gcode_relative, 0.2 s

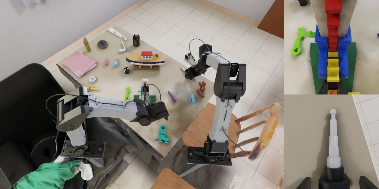R 491 -271 24, 30 20 -93, 56 -83 0, 67. L 221 13 100, 74 3 -67, 3 -100 -1, 14. Camera -189 0 857, 53 3 -85, 5 -100 -1

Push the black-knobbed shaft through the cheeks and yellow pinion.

T1 G91 G1 X-0.2 Y-0.2 Z-0.3 A0.0 B0.2 C0.0 S68.1
T2 G91 G1 X0.0 Y0.0 Z0.0 A0.0 B0.0 C0.0 S0.0
